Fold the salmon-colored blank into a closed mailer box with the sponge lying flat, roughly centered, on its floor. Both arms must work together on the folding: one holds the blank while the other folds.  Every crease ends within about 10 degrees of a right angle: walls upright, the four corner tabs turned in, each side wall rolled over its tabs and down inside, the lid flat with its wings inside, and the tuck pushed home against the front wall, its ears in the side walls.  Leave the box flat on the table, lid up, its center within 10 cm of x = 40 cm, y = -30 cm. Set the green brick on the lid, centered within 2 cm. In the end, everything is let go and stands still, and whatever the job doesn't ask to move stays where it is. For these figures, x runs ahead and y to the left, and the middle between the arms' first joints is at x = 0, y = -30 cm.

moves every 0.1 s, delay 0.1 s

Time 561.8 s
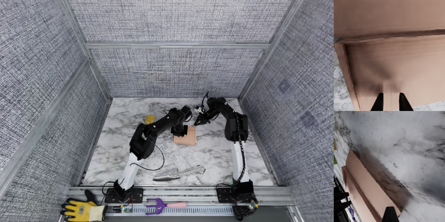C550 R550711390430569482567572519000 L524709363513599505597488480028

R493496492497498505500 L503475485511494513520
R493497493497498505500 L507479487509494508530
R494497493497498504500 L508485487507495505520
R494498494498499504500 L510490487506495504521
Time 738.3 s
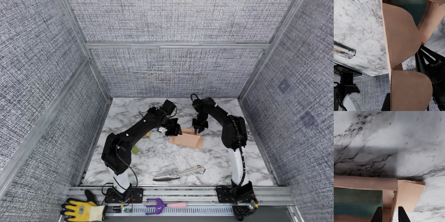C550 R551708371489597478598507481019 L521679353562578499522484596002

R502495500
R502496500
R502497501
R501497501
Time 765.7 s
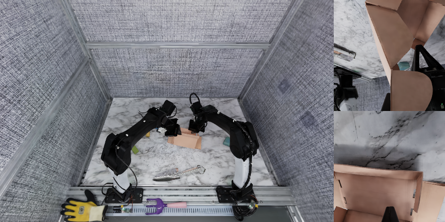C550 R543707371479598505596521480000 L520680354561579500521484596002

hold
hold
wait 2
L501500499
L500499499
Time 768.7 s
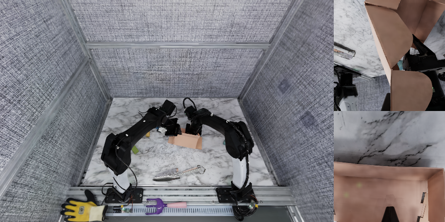C550 R540714368489599503597511481000 L521679353562579499521484596002

R498521498 L500502500
R499520497 L500503500
R500519496 L500504500
R500518496 L500504500
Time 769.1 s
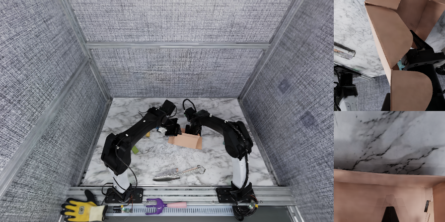C550 R540716368489599504597511481000 L521679353562579499521484596002

R500519495 L500504500
R500519496 L500504500
R501518495 L500504501
R501516495498500498500 L500504500
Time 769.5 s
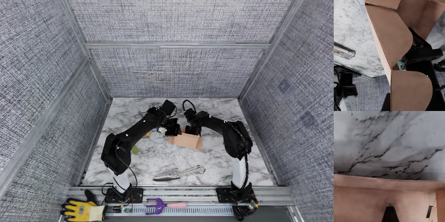C550 R540718368489599504597512481000 L521679353562579499521484596002

R501515495498500498500 L500504501
R501515495498500498500 L500503500
R501515495498500498500 L500502501
R501515495498500497500
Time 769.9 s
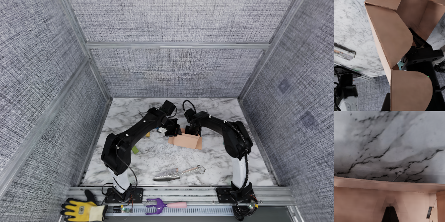C550 R539718368489599504597512480000 L521680353562579499521484597002

R501514495498499498500
R501514495498499498500
R501513495497499498500
R501513495497499498500 L501498501
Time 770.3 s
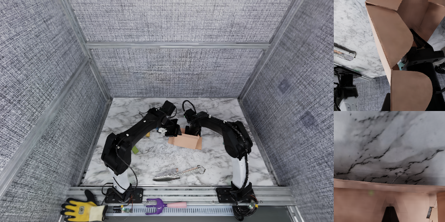C550 R539718368489599504597511480000 L521681353561579499521485597002

R501513495497499498500 L501498501
R501513495497499498500 L501498501
R501513495497499498500 L500498502
R501513495497499498500 L500498501
R501513495497499498500 L500499501
R501513495497499498500 L501498501
R501513495497500498500 L501498501
R501513495497500498500 L500499501500500500516
R501513495497499498500 L500499502500500500516
R501513495497499498500 L500499501500500500512
R501513495497499498500
R501513495497499498500 L499501498
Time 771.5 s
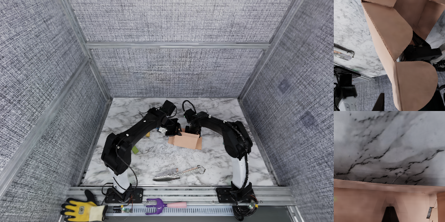C550 R539718368490599505597511480000 L521680354562578500521483596016

R501513495497499498500 L499501498
R501513495497499498500 L498502498499500501518
R501513495497500498500 L498503497498500501518
R501513495497500498500 L498504497498500501509
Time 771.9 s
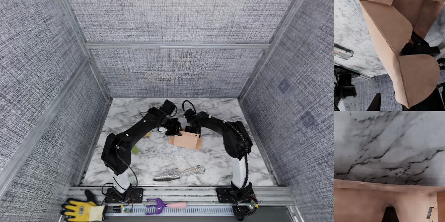C550 R539718368490599505597511480000 L521680354563578500521483596034

R501513495497499498500 L498504497
R501513495497499499500 L499503497
R501513495497499499500 L499503498
R501512495497500499500 L500503502
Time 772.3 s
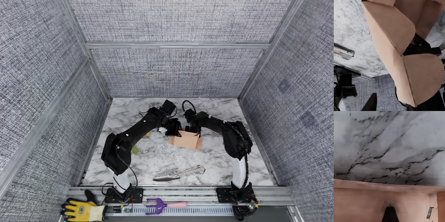C550 R539718368490599505597511480000 L521680354562578500521484596034

R501513495497500499500 L501503507
R501513495497500499500 L501502506
R501513495497499499500 L501498505
R501513495497499498500 L496489503
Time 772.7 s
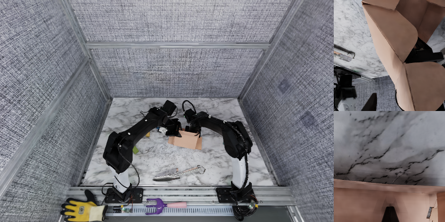C550 R539718368490599505597511480000 L521682354561579498521486597034

R501513495497499498500 L492482504
R501513495497500499500 L488477504
R501512495497500499500 L485474503
R501513495497499499500 L485473500
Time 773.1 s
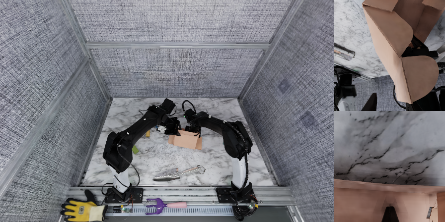C550 R539718368490599505597511480000 L519679356560580499521486597034

R501513495497499499500 L485471498
R501513495497499499500 L476473498506504499500
R501512495497500499500 L467475499511507499500
R501512495497500499500 L463478499517511501495
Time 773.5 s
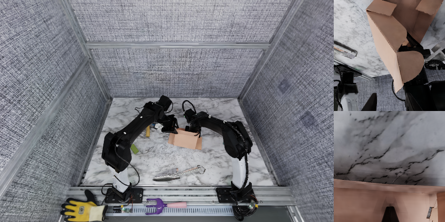C550 R539718368490599505597511480000 L513674357559580499522485596034

R501513495497500499500 L464481498522514501495
R501513495497499499500 L468491493524517503491
R501512495497499499500 L470500492526517505494
R501513495497499499500 L477507492528517505491
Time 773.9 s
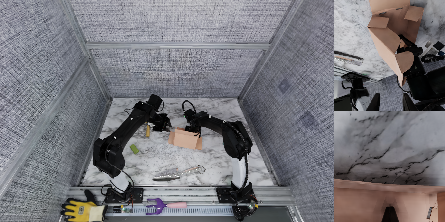C550 R539718368490599505597511480000 L502672354559581505535470589024

R501513495497500499500 L484510493530516504494
R501512495497500499500 L492512494531516504491
R501513495497500499500 L497512497532516503494
R501513495497499499500 L501512498534516503493
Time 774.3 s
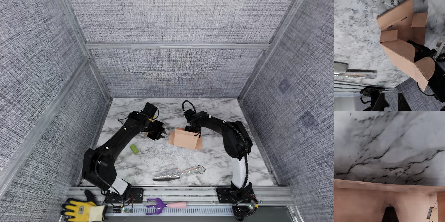C550 R539718368490599505597511480000 L497679348556582512549455575013

R501513495497499499500 L504511498534517503495
R501512495497499499500 L505511500535516503490
R501513495497500499500 L507509503535516502494
R501513495497500499500 L509510506535515502500
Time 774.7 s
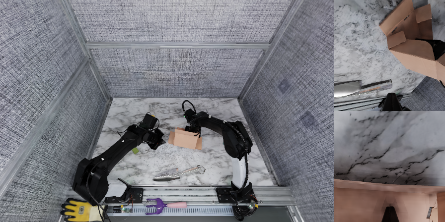C550 R539718368490599505597511480000 L497688342556580521562443553000

R501512495497500499500 L512509509535515502500
R501512495497499499500 L516508513536515501500
R501512495497499499500 L519507517536515501500
R501513495497499499500 L522504520537515500500
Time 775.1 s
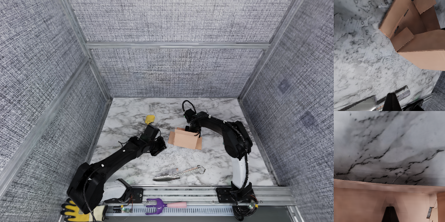C550 R539718368490599505597511480000 L499698339556577529572437528000

R501513495497500499500 L524502522537515500500
R501513495497500499500 L526505523534513499500
R501513495497500499500 L527508522531512499500
R501513495497499499500 L528508522525508497500
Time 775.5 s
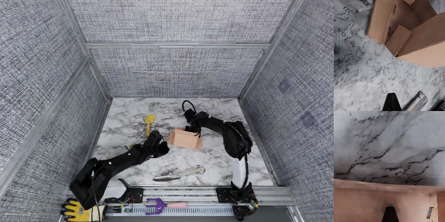C550 R539718368490599505597511480000 L504707341559572537577436502000

R501513495497499499500 L527504522520504496500
R501513495497499499500 L524497521516501494500
R501513495497500499500 L522494520514500494500
R501513495497500499500 L519493518513499494500
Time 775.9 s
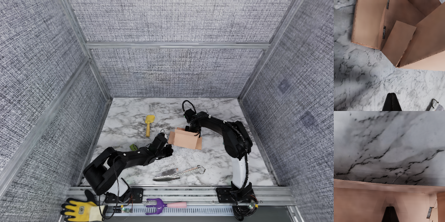C550 R539718368490599505597511480000 L510713343561569539577436494000

R501513495497500499500 L517493516511499495500
R501513495497499499500 L513489515510499495500
R501513495497499499500 L512487515509499495500
R501513495497499498500 L513487515509499494500
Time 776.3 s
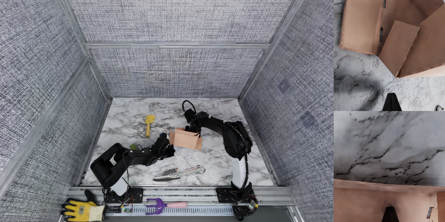C550 R539718368490599505597511480000 L512716344561569540577436492000

R501513495497500499500 L514489515509499495500
R501512495497500499500 L515489515509499495500
R501513495497499499500 L516487516509499494500
R501513495497499499500 L515484516509498494500
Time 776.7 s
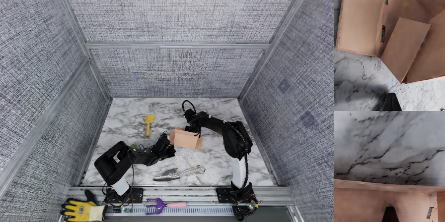C550 R539718368490599505597511480000 L514719344561569540577437491000

R501513495497499498500 L513483515508498494500
R501513495497500499500 L511484512508498495500
R501513495497500499500 L510484512507498495500
R501513495497499499500 L509484512507498495500
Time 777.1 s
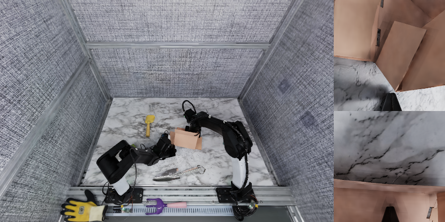C550 R539718368490599505597511480000 L515719345561568541577436491000

R501513495497499498500 L509484512507498495500
R501513495497499499500 L509484512507499495500
R501513495497500499500 L508485511507499495500
R501513495497500498500 L506488508505499496500
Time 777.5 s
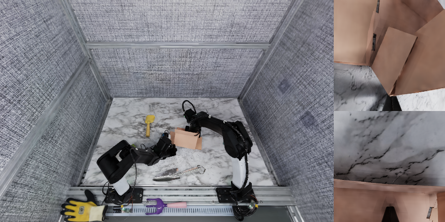C550 R539718368490599505597511480000 L516717347562565544575435490000

R501512495497500499500 L503493504503500498500
R501512495497499499500 L502496502
R501513495497499499500 L501498500
R501512495497499499500
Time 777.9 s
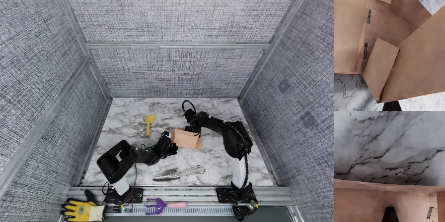C550 R539718368490599505597511480000 L517715348563563545574434488000

R501513495497500499500
R501513495497500499500 L502495504
R501512495497500499500 L504491507
R501512495497499499500 L504490509
R501513495497499499500 L503491509
R501513495497499498500 L502494508
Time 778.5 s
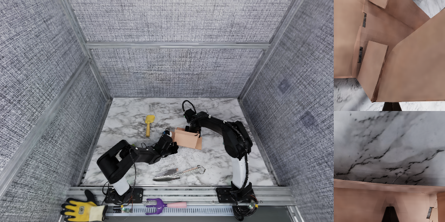C550 R539718368490599505597511480000 L519713349563563545574434488000

R501513495497500499500 L500496508
R501513495497500499500 L500496509
R501513495497499499500 L500496511
R501513495497499499500 L499496511
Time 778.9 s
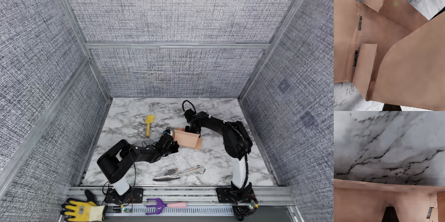C550 R539718368490599505597511480000 L519713350563563545574434488000

R501513495497499498500 L499497511
R501513495497500499500 L498498510
R501512495497500499500 L498498510
R501513495497499499500 L497499508
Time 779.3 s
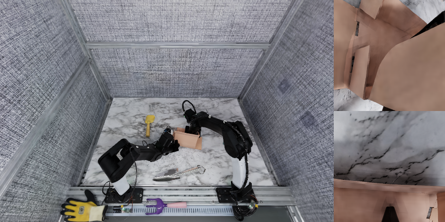C550 R539718368490599505597511480000 L520712352564563545574434488000

R501513495497499498500 L497499507
R501513495497499499500 L496499506
R501512495497500499500 L496500506
R501513495497500499500 L496500506
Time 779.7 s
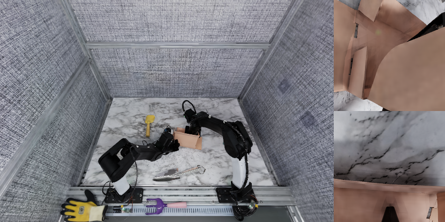C550 R539718368490599505597511480000 L520712352564563544574433488000

R501513495497499498500 L497500505
R501512495497499499500 L497500505
R501513495497499499500 L497500504
R501513495497499498500 L498500504
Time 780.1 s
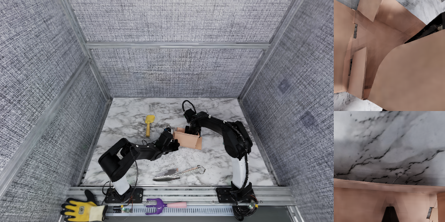C550 R539718368490599505597511480000 L520712353565563543573433487000

R502513494497500498500 L498500503
R502513494497500498500 L498500502
R502513494497499498500 L499500502
R502513494497499498500 L499501501
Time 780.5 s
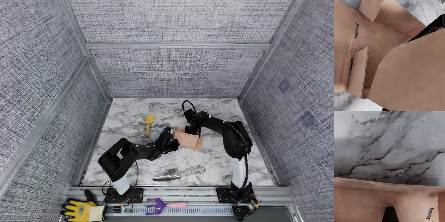C550 R539718368490599505597511480000 L520712353565562544573433487000

R502513494497499498500
R502513493496499498500
R502513493496499498500
R502513493496499498500
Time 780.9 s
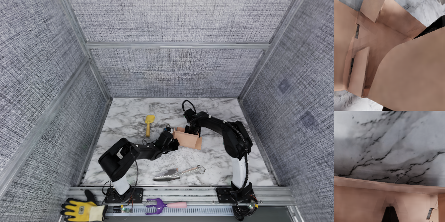C550 R539718368489599505597511480000 L520712353564563545574434487000

R502513493496499498500
R502513493496499498500
R502513493496499498500 L500500500
R502513493496499498500 L501500501
R502513493496499498500 L501500502
R502513493496499498500 L501500504
R502513493496499498500 L501500503
